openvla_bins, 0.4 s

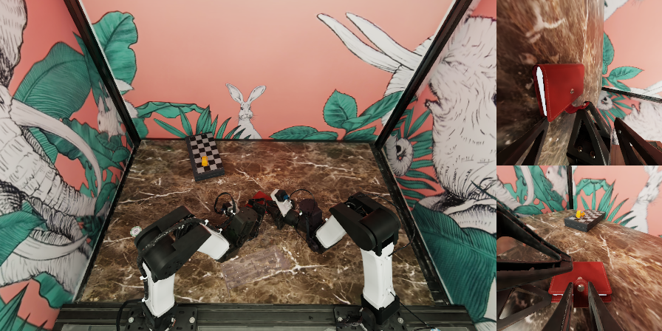R 72 149 951, -76 -30 57, 62 -60 51, 21. L 43 164 927, 44 -33 84, 22 -86 -46, 90. Camera 878, 2 -63 -77

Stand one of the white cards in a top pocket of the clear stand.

128 128 128 128 128 128 41 128 128 128 127 129 129 246
